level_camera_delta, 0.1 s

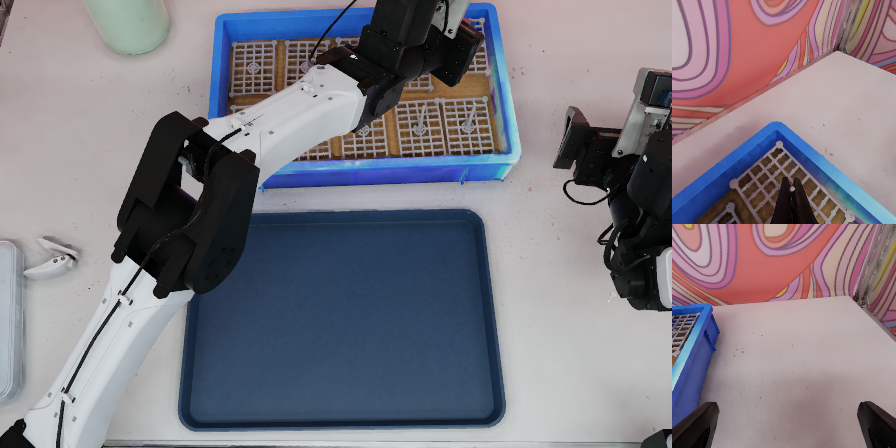R 319 622 416, 12 30 95, 99 3 -13, 96. L 153 624 563, 64 40 66, 72 0 -70, 3. Camera 725, -3 91 41, 100 3 0

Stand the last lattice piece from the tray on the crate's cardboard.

R500500500500500500500 L498522497497499501497
